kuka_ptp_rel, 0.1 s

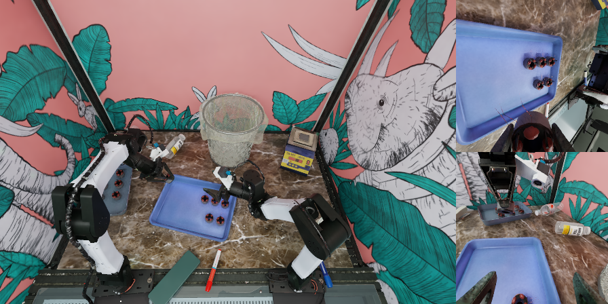R joints 34 95 38 46 -32 -10, 322 10 169, 41 90 -17, 91 -41 6, 79. L joints -8 102 90 -77 40 4, 323 176 183, -4 -65 -76, -13 -75 65, 35. Camera -125 -23 900, 63 -4 -77, -1 -100 4

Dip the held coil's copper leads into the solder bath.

R: GRIP(79.7)
L: PTP_REL {A1 -0.99, A2 0.20, A3 -0.03, A4 1.06, A5 0.65, A6 -1.40}
L: GRIP(22.0)
